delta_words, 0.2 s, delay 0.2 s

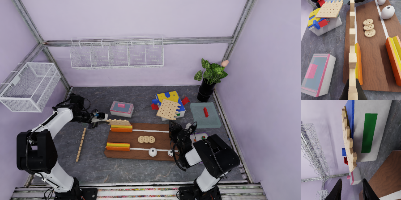R 117 791 474, -26 19 95, 6 98 -18, 33. L -245 741 455, 79 59 15, -5 32 -95, 6. Camera 881, -1 77 64, 100 1 0

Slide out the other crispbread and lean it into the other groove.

R left 5 up 4 away 9 tipaway 2 ccw 1 tipleft 2 open 1 L right 0 close 6
